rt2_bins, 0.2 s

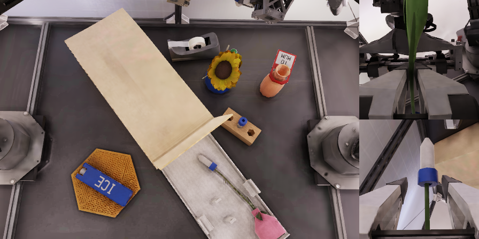R 251 -132 346, 41 38 -83, -91 17 -37, 36. L 217 -96 435, -12 -98 -17, -90 17 -40, 4. Camera -148 -5 773, 30 0 -95, 1 -100 1

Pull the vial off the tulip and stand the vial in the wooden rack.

0 132 132 118 128 128 128 106 128 128 128 128 128 128 255
